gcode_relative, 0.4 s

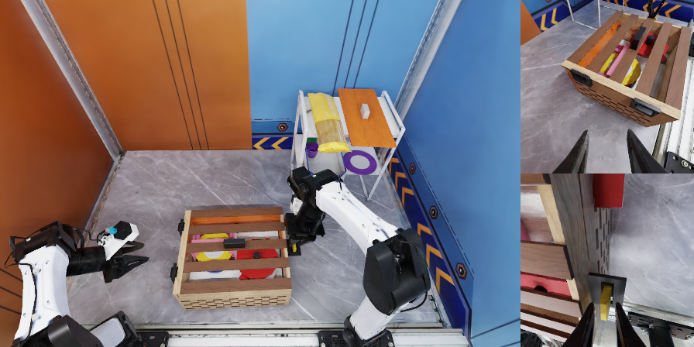R 240 -151 147, -12 21 -97, 4 -97 -22, 22. L 185 264 201, 41 -70 -58, -87 -50 0, 40. Camera -140 -52 891, 65 0 -76, -1 -100 -1

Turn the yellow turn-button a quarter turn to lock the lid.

T1 G91 G1 X-4.8 Y-1.6 Z-4.3 A-0.4 B1.0 C-0.1 S21.5
T2 G91 G1 X0.0 Y0.0 Z0.0 A0.0 B0.0 C0.0 S39.7
